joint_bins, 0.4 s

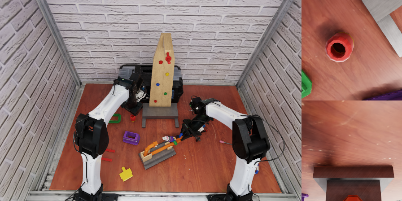R joints 18 112 80 -65 -36 78, 292 -108 74, -27 54 -80, -89 -45 0, 16. L joints -21 117 111 -73 -4 14, 410 157 146, 19 -1 -98, -57 -82 -11, 55. Camera -116 65 887, 63 -1 -78, 1 -100 1

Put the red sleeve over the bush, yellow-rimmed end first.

128 128 128 128 128 128 0 133 157 169 105 131 99 154
